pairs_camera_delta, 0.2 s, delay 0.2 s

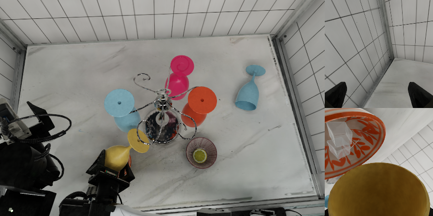R -153 161 659, -2 -65 76, -74 -50 -45, 80. L -360 18 489, -65 -68 35, 75 -47 47, 92. Camera 802, 2 -32 -95

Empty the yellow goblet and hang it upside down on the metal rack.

R: position x=+8 y=+5 z=+13 rotation rx=+0.8 ry=+5.5 rz=-2.2 grip=-6 | L: position x=+0 y=+0 z=+0 grip=+1
